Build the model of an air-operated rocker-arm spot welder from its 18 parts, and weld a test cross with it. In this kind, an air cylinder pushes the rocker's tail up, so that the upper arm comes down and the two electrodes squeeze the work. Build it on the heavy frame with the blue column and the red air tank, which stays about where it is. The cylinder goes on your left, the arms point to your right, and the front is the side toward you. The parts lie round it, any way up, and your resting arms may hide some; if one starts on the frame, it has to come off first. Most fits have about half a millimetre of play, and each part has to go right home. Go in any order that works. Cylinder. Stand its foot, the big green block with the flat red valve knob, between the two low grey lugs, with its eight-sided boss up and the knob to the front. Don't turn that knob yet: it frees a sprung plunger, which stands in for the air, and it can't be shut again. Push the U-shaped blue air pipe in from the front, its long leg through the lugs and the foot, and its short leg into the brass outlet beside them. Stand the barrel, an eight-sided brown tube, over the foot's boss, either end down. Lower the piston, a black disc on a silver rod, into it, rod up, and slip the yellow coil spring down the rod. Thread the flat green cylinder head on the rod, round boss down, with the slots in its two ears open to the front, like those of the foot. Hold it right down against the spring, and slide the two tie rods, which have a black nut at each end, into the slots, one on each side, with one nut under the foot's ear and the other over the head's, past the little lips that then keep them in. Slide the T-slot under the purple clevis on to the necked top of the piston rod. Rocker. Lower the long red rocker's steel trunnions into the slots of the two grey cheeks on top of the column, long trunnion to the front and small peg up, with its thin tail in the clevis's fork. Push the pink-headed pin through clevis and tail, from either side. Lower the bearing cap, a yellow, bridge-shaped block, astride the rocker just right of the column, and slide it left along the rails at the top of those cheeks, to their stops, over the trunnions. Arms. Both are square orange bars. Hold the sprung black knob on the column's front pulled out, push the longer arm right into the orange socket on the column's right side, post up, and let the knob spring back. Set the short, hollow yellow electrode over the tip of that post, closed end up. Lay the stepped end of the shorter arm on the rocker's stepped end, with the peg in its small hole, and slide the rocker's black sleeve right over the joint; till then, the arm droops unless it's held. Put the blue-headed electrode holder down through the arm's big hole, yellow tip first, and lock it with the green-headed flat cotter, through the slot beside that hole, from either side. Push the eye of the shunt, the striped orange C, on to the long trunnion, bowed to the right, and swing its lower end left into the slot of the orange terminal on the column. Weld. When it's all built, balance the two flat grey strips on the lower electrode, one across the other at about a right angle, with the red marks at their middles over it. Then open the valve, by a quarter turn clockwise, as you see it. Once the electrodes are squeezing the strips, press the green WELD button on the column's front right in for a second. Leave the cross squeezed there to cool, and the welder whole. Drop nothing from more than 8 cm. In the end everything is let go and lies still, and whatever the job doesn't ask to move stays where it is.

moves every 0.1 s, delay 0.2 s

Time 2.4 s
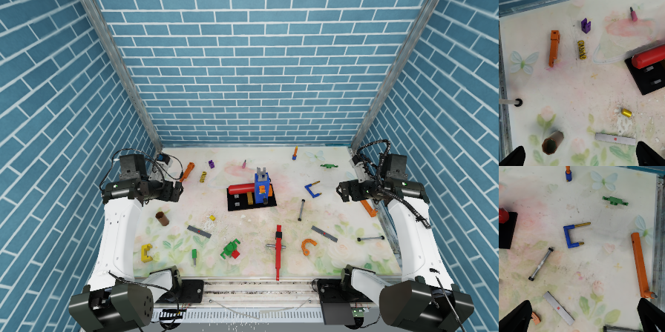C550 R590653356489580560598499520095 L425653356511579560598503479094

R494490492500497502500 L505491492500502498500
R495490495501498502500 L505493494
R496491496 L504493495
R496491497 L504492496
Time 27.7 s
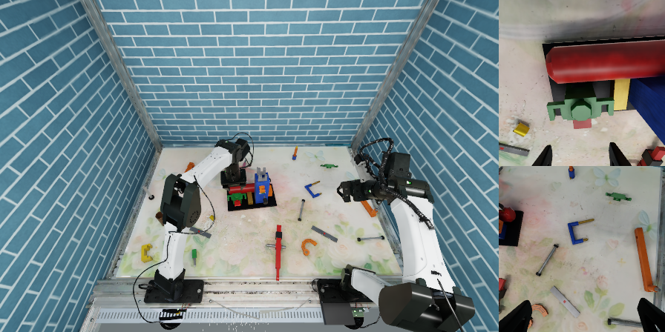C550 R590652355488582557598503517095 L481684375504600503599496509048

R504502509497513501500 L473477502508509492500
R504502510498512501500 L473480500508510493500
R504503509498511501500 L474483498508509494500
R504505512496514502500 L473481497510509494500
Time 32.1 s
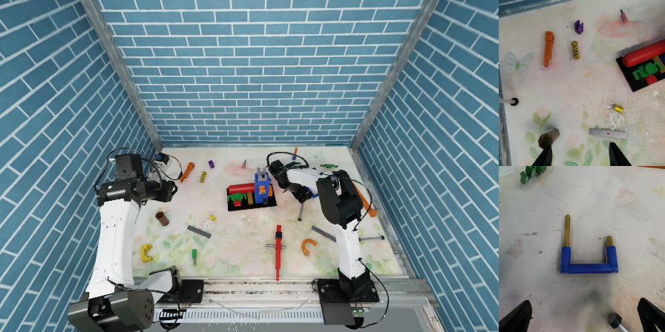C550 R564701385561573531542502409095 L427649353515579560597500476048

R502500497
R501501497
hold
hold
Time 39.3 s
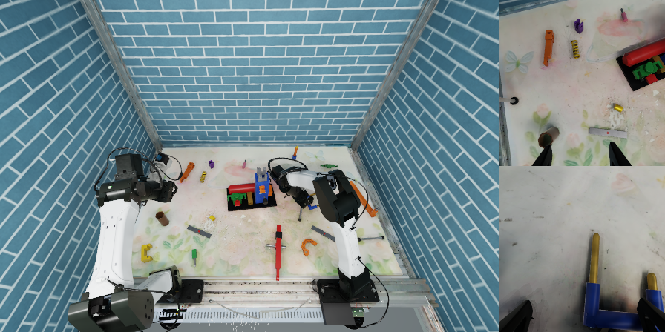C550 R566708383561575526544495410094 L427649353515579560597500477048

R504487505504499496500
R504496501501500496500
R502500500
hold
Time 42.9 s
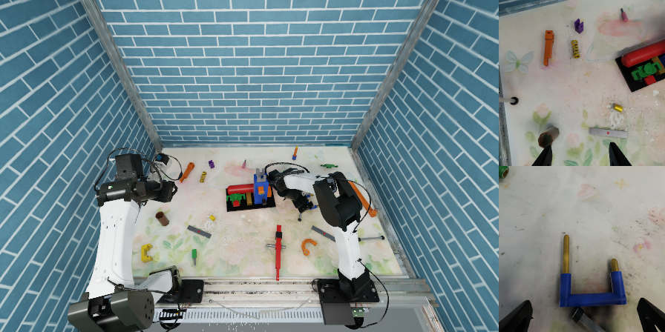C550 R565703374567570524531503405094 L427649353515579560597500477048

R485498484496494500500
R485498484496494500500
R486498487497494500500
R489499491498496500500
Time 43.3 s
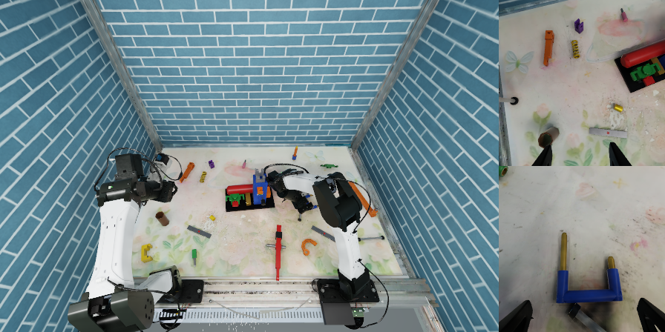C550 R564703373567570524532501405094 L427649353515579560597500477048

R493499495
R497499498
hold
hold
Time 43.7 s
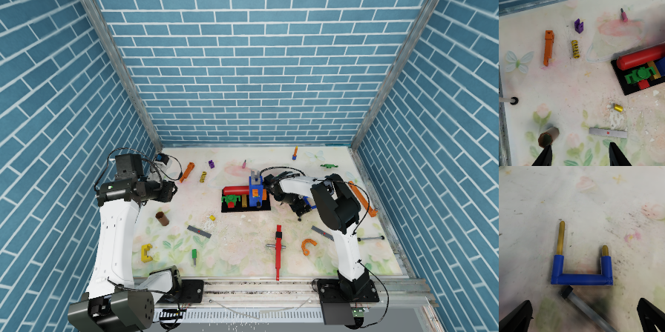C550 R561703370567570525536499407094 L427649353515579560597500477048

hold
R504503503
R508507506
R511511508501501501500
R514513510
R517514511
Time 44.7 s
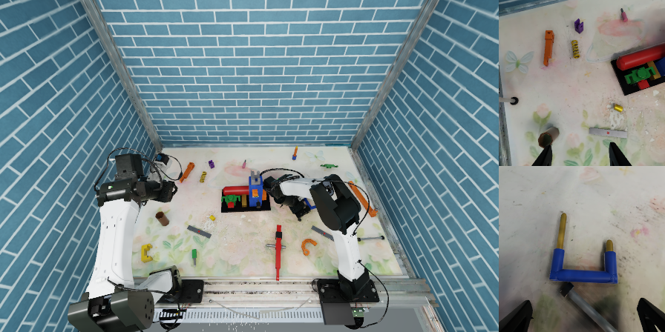C550 R561706370565571527539500408094 L427649353515579560597500477048

R523513510499504499500
R524514510499504499500
R525514510499504499500
R526515509499505498500
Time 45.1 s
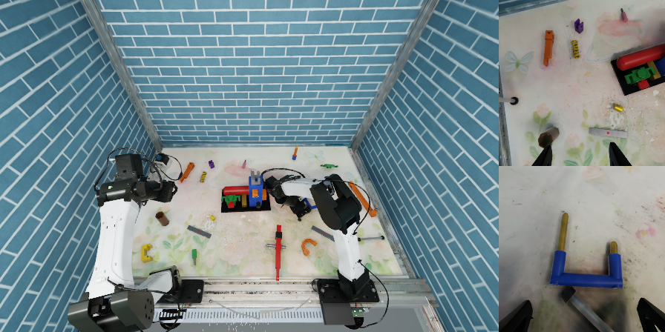C550 R562708371564572528540501408094 L427649353515579560597500477048

R523513508499504498500
R521511507499504498500
R521510506499504498500
R521509506499505498500
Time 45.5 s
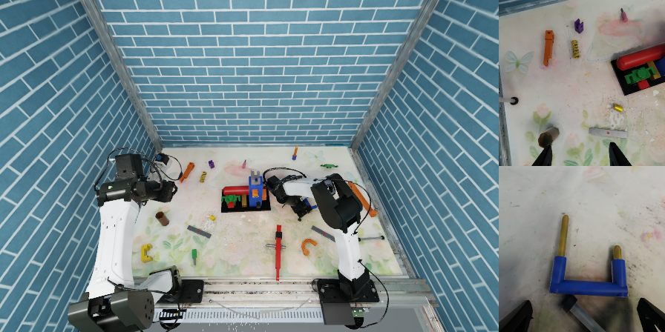C550 R563709372563572528539501408094 L427649353515579560597500477048

R521509506499505498500
R521508506499505498500
R518507505499504498500
R510504503
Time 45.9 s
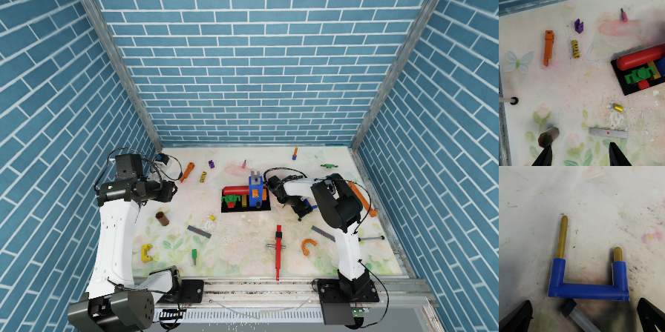C550 R565710373564572527538501408094 L427649353515579560597500477048

R503503501
R502502500
R501502500
R501502499499500500460
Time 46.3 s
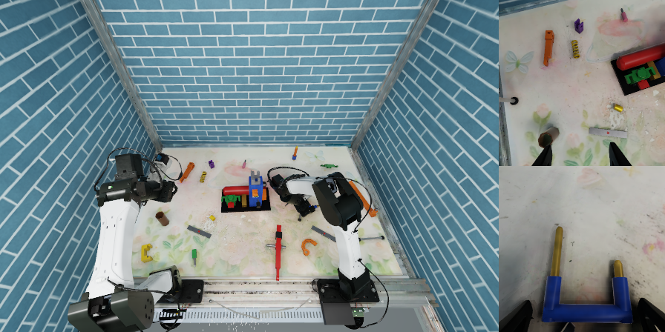C550 R568711374565571526536501407094 L427649353515579560597500477048

R501502499499500500460
R500502498498500500460
R500502498498500501460
R500502498498500501460
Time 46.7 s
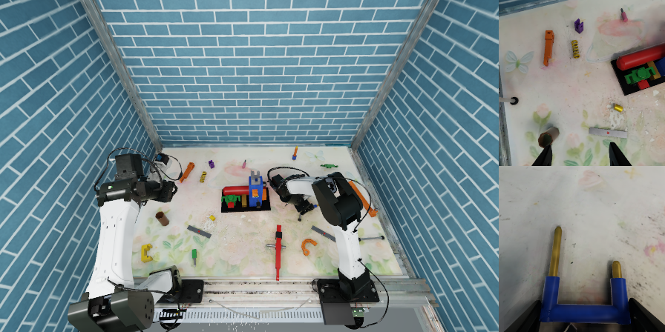C550 R568711374566570526536501407075 L427649353515579560597500477048

R500502498498500501460
R500502498
R500502498
R500502498
R500502498
R500502498
R500502498
R500502498
R500502498
R501497496497500500490
R503493493496500499490
R503486492495500498490
R504478491494500498490
R504469490494499497490
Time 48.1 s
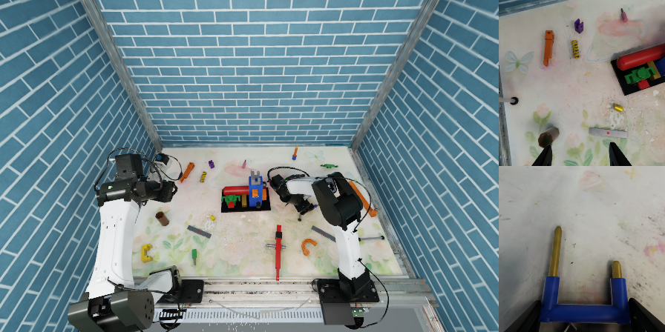C550 R568710374566571525536499407075 L427649353515579560597500477048

R502461491495497497490
R502450491497496497490
R502440489498495497490
R502432487498493497490
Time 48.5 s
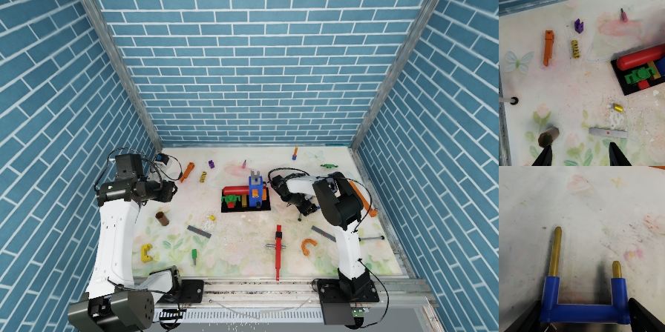C550 R570708370569570519537489408075 L427649353515579560597500477048

R503429485498492497490
R487439488502487500490
R472449492506483502490
R472463496507485503490
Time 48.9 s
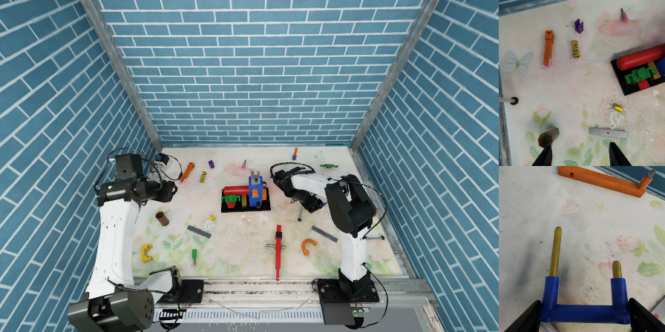C550 R571693366569570519541483411075 L427649353515579560597500477048

R468475496507485503490
R465482497508484504490
R463486497509484505490
R457485495510482506490
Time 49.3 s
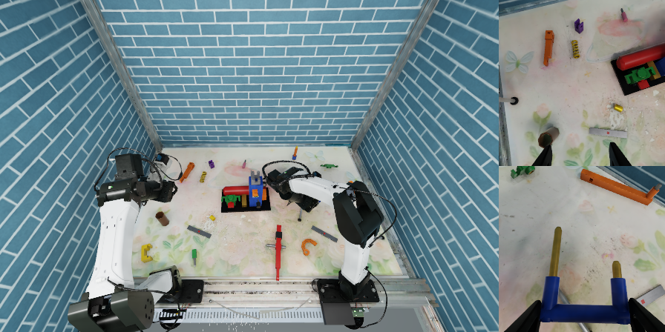C550 R562686364563571531556485418075 L427649353515579560597500477048

R455483494510481507490
R460482495510483507490
R459482492510483507490
R458482490509483508490
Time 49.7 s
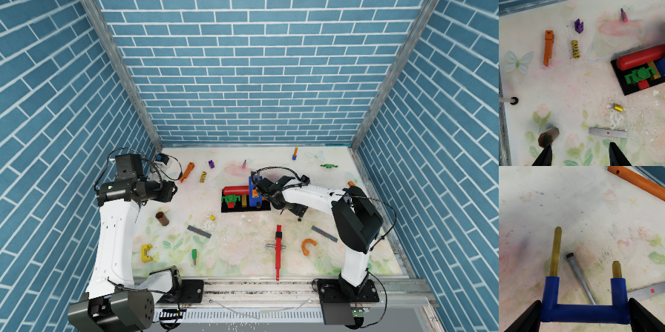C550 R550687361554572543571488430075 L427649353515579560597500477048

R461482490509484507490
R460482487509483508490
R460482485509483509490
R462481486509484509490
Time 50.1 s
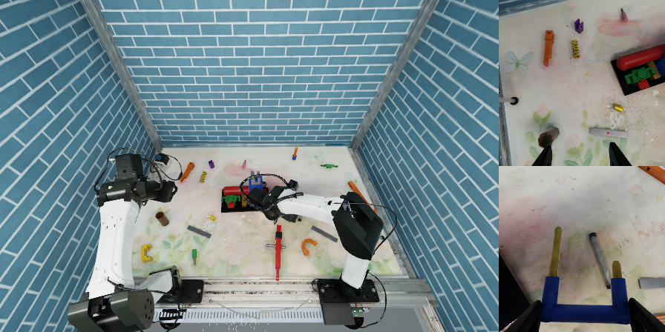C550 R538688355542573554584491446075 L427649353515579560597500477048

R460480484509483510490
R460480481509482510490
R463480481508484510490
R464479483508485510490
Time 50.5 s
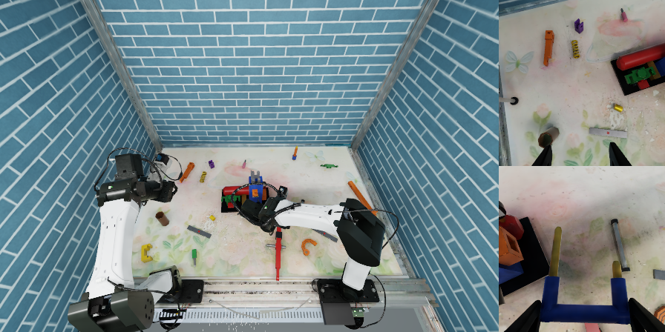C550 R529688349532573561592493460075 L427649353515579560597500477048

R467479485508487511490
R468480484507487511490
R467479483507486512490
R460484485507484512490
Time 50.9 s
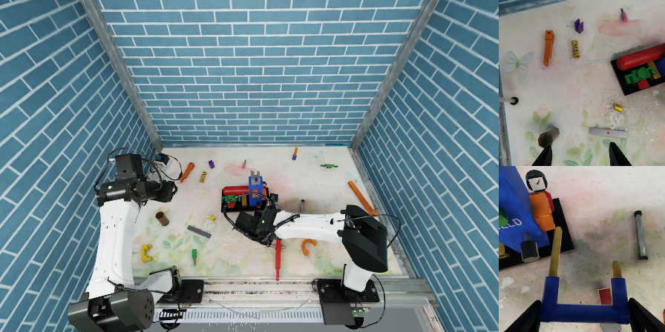C550 R519688342518573566597496478075 L427649353515579560597500477048

R454490487506482512490
R455492490505483511490
R457501501505486509490
R461511510504488507490
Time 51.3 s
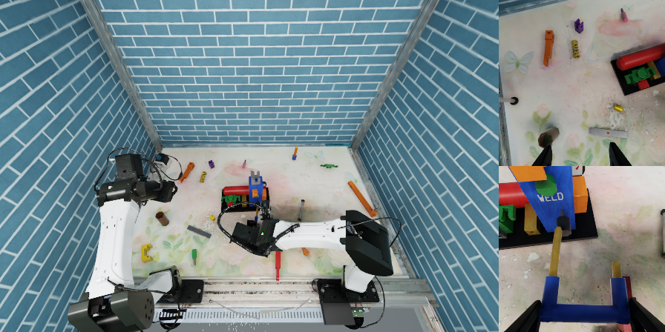C550 R511689337506572569600499493075 L427649353515579560597500477048

R468515513504491505490
R473510512504492505490
R476501512505494507490
R476496511505495509490
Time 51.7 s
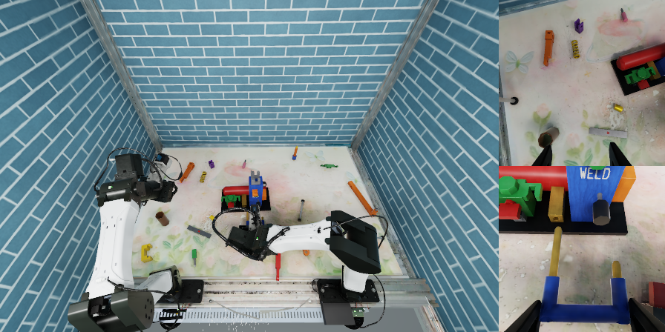C550 R504697338499572569600496505075 L427649353515579560597500477048

R477496510505496509490
R478496510504497508490
R479496510504497508490
R479495510504497508490
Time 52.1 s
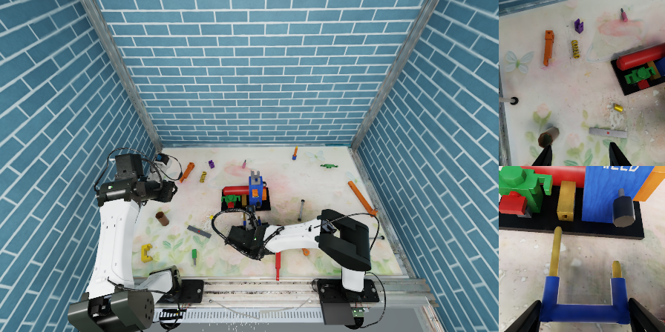C550 R501701340496571570599495510075 L427649353515579560597500477048

R478493510505497509490
R478493510505496509490
R479494510505497509490
R481495510504497509490
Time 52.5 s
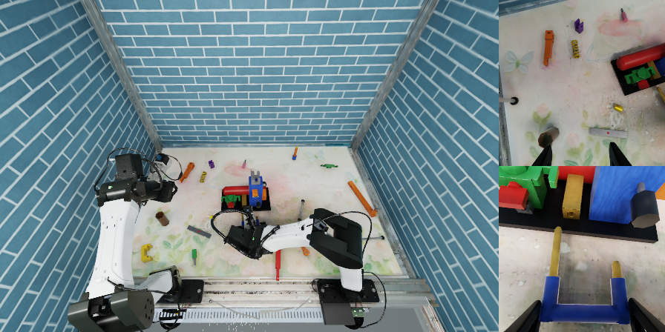C550 R499705342495571570599493514075 L427649353515579560597500477048

R482496510504498509490
R483495509504499510490
R483492507504499510490
R487494506503500508490
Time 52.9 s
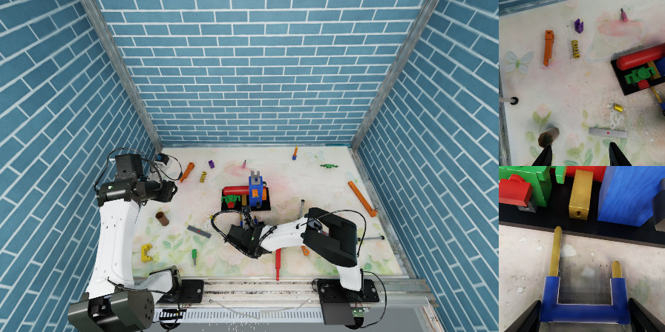C550 R497708344493571571598493517075 L427649353515579560597500477048

R491497506502501506490
R494499505502501505490
R496501504501501504490
R497500503501501504490
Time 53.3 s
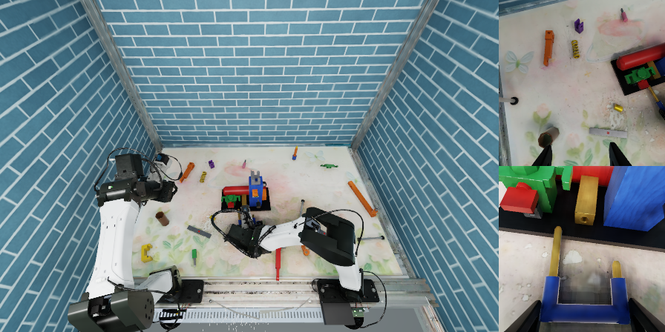C550 R496708345491569572599496516075 L427649353515579560597500477048

R497500501500500503490
R498500500
hold
R498499500
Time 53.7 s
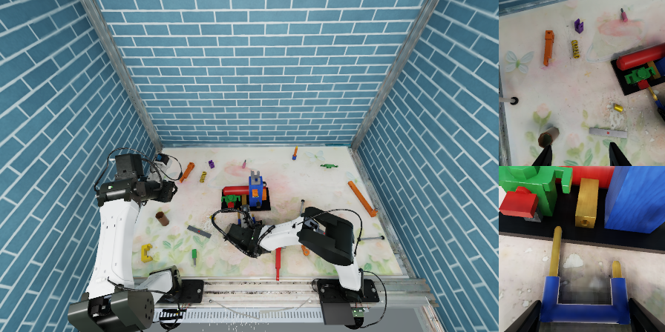C550 R495709346490568573599497516075 L427649353515579560597500477048

R498499500
R498499500
R498499500
R498499499
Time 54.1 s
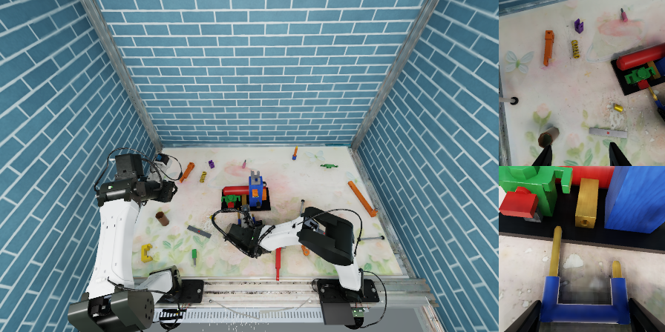C550 R495709346490568573599498516075 L427649353515579560597500477048

hold
R498499499
R499499499
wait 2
R499499499
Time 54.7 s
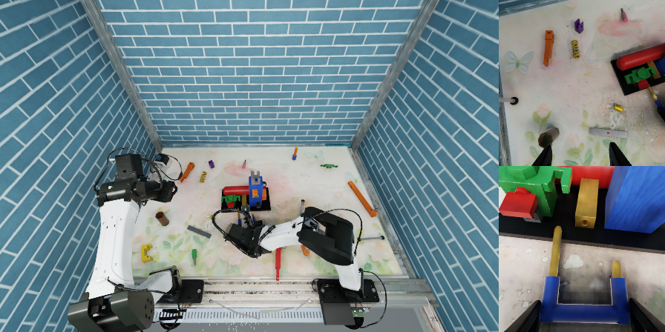C550 R495709347490568573599498516075 L427649353515579560597500477048

R499499499
hold
hold
R499499499
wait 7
R497498499500501501490
R495497498
R494496498500502501490
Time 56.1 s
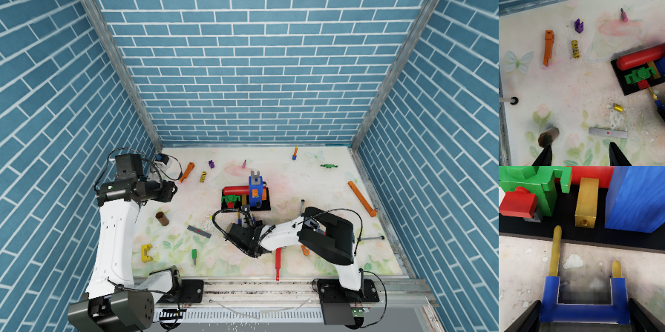C550 R495709347489568572599499516075 L427649353515579560597500477048

R493496498
R492495498501503501490
R491495498501503501490
R490495499502504502490
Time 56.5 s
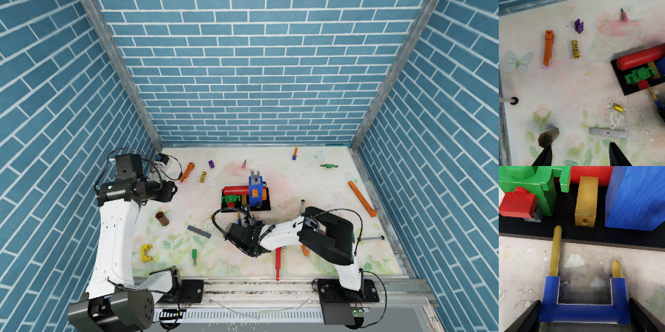C550 R495709346490569571599500515075 L427649353515579560597500477048

R490494500503504502490
R489494501503505502490
R489493502504505502490
R489493503504505502490
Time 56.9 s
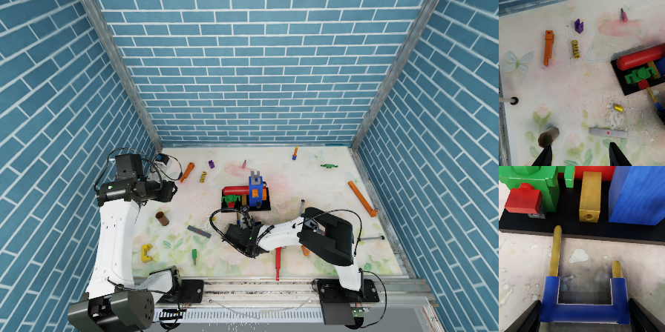C550 R494708345490571570599501513075 L427649353515579560597500477048

R490493503505505502490
R490492503505505502490
R489491503505505502490
R489491504506505503490
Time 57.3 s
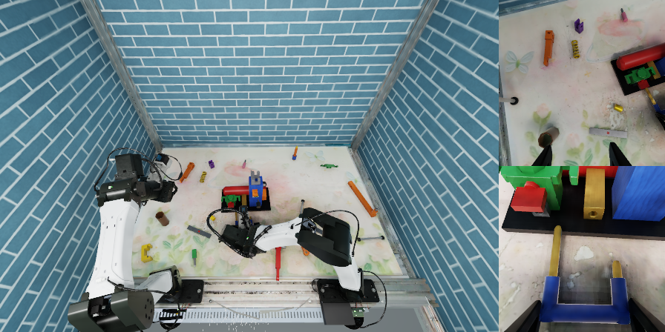C550 R492708343491572569599502511075 L427649353515579560597500477048

R489490505506506503490
R490490506506505503490
R491490507507505502490
R493490507507504502490
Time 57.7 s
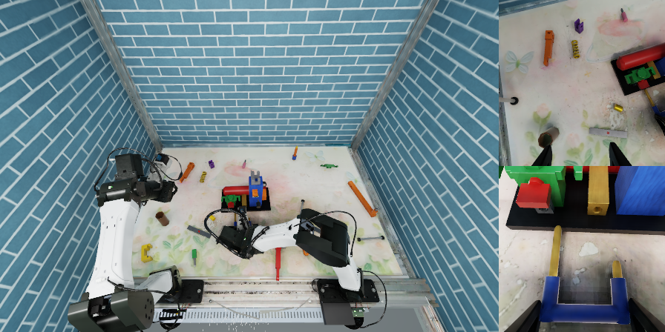C550 R491708342492572568600502509075 L427649353515579560597500477048

R493491507507503502490
R493490508507503502490
R493490508507503502490
R494490508507503502490
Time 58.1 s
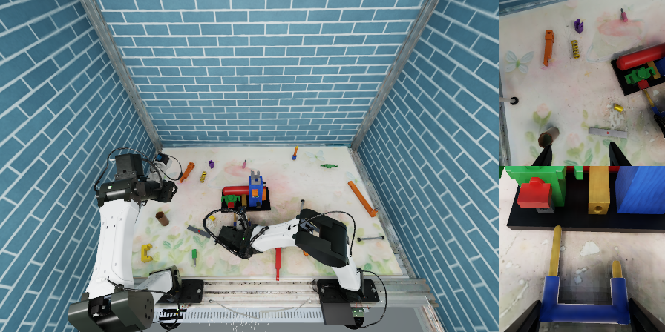C550 R490708342492573568600503508075 L427649353515579560597500477048

R497491507507503501490
R500494506505503500490
R500496505504502500490
R500497503
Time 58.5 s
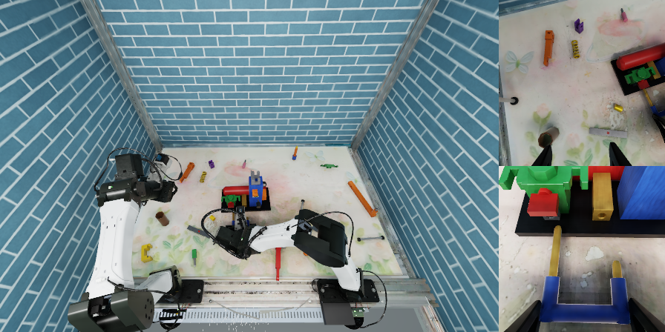C550 R489707343493570571600503507075 L427649353515579560597500477048

hold
hold
hold
R499500502
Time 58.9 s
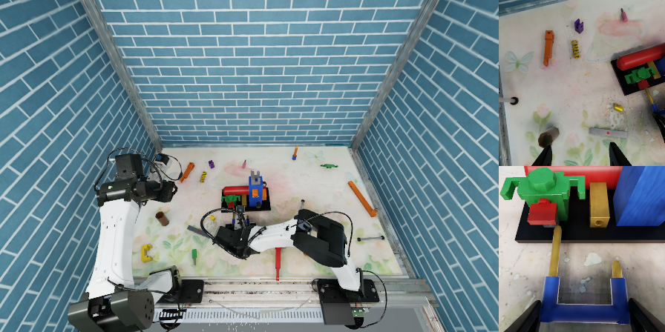C550 R489706344494568573600503506075 L427649353515579560597500477048

R500500504
R500500505
R500501506
R500501506
R499501506
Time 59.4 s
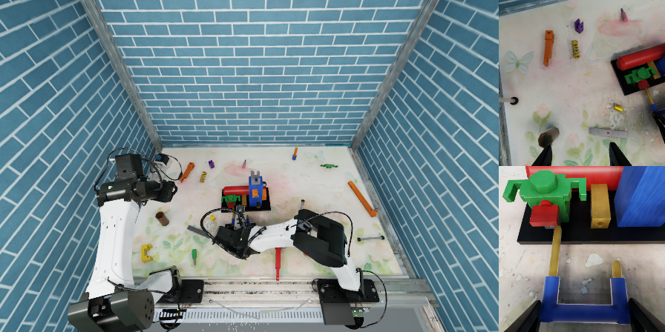C550 R488706344493568573600504506075 L427649353515579560597500477048

R500501506
R500501505
R500501504
R500501503
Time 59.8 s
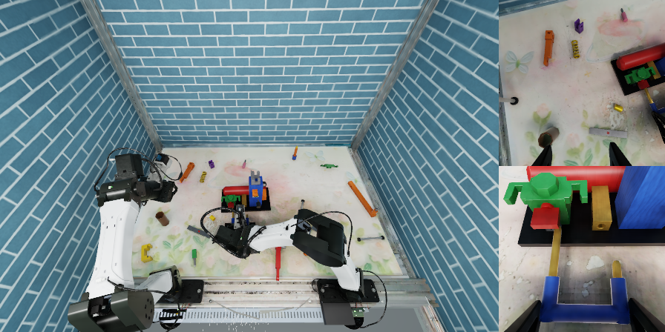C550 R488706345493567574600504506075 L427649353515579560597500477048

R500501503
R500502502
R500502501
R499502499
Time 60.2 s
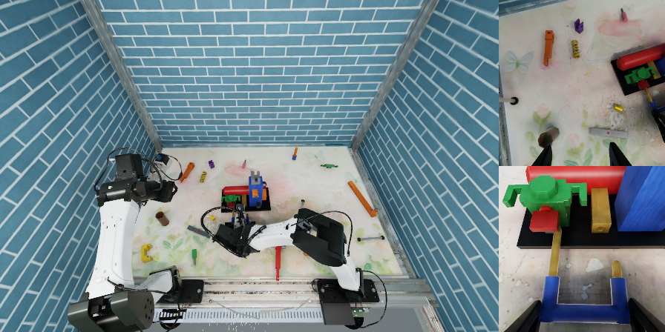C550 R488706346493567574600504506075 L427649353515579560597500477048

R499502498
R499501498
R499501499
hold
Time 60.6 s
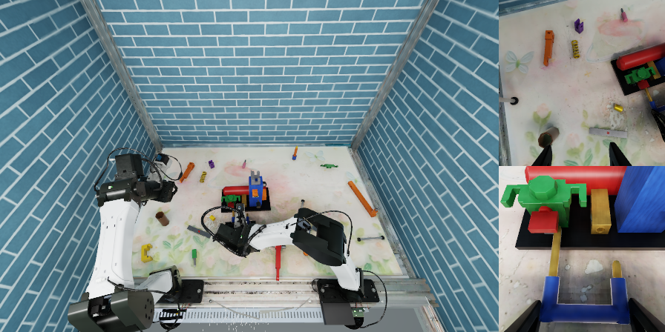C550 R488706346493567574600503506075 L427649353515579560597500477048

R499501500
hold
hold
hold
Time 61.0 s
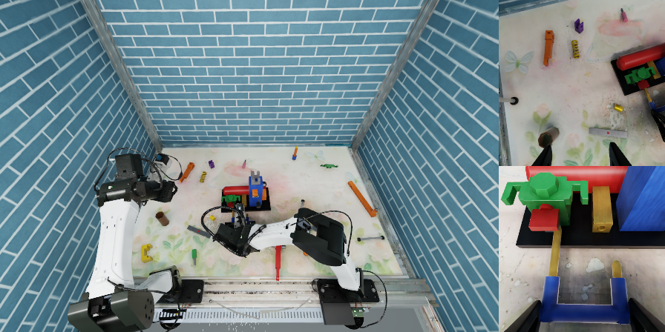C550 R488706346493568573600503506075 L427649353515579560597500477048

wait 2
R500500502
R500500503
R500500504
R500500505
R500500505
R500500506
R500499506
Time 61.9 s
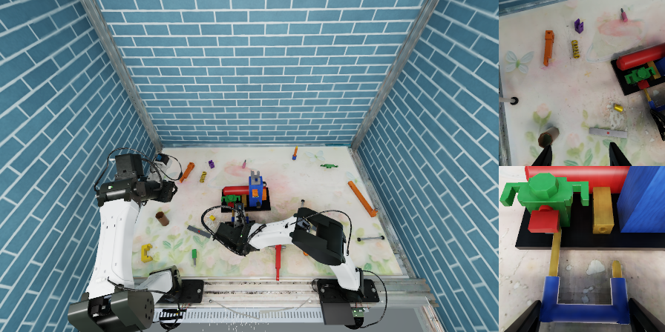C550 R488706347493568573600503507075 L427649353515579560597500477048

R500499506
R500498505
R500498505
R501498505
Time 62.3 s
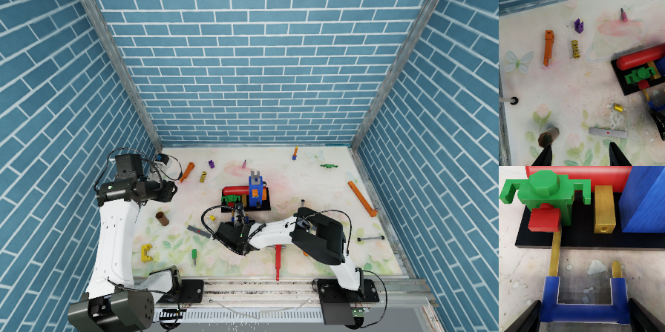C550 R488707347493569572600503508075 L427649353515579560597500477048

R500498505
R500498505
R500498505
R500498502
R500498500
R499498498
R499497496
R499498494501501502490
R499497493
R499497491
R499498489
R500497490
R501498492
R501498492
